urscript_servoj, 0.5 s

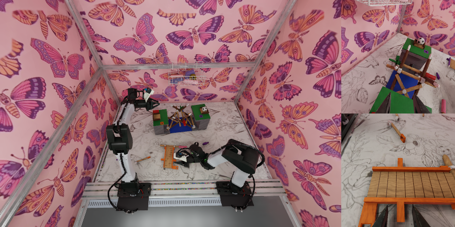R joints 53 102 25 44 -26 -21, 169 43 27, 10 86 -49, 99 -8 7, 32. L joints 1 118 106 -35 66 30, 496 164 259, 30 -91 -29, -90 -37 24, 29. Camera -121 73 886, 64 0 -77, -2 -100 -1
servoj([0.9290, 1.7801, 0.4398, 0.7647, -0.4487, -0.3632]) # right
rq_move(167) # right
servoj([0.0227, 2.0529, 1.8490, -0.6122, 1.1553, 0.5176]) # left
rq_move(176) # left

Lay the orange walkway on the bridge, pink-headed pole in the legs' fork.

servoj([0.9318, 1.8025, 0.4387, 0.7732, -0.4296, -0.3535]) # right
rq_move(174) # right
rq_move(172) # left
